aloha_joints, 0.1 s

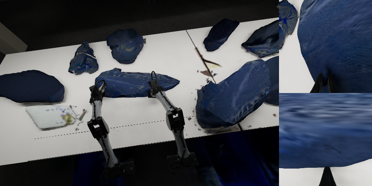R joints 13 145 124 -49 0 19, 553 -106 20, 33 8 -94, -9 -99 -11, 0. L joints 14 154 131 -16 3 53, 675 384 41, 75 13 -64, -39 -70 -60, 11. Camera 119 14 967, 45 -1 -89, -13 -99 -6
[0.239, 2.694, 2.279, -0.285, 0.050, 0.930, 0.12, 0.220, 2.527, 2.159, -0.863, -0.007, 0.330, 0.00]

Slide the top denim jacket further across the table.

[0.239, 2.694, 2.279, -0.286, 0.050, 0.930, 0.00, 0.217, 2.546, 2.170, -0.829, 0.000, 0.325, 0.00]
